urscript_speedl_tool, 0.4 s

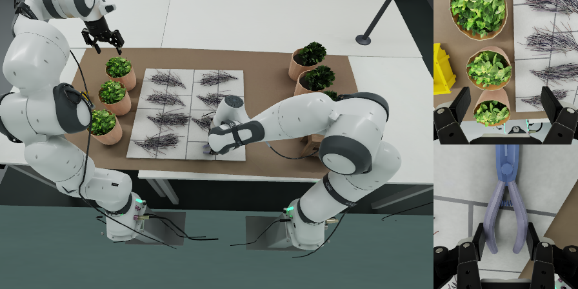R -33 1013 495, -26 96 -7, 16 -2 -99, 49. L -454 726 801, 0 100 -6, 100 -1 -9, 87. Camera 1036, 0 89 45, 100 0 0

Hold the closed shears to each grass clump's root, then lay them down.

speedl(in_tool([0.000, 0.000, -0.001, 0.00, 0.00, -0.01]), a=5) # right
rq_move(47) # right
speedl(in_tool([0.000, 0.000, 0.000, 0.00, 0.00, 0.00]), a=5) # left
rq_move(1) # left
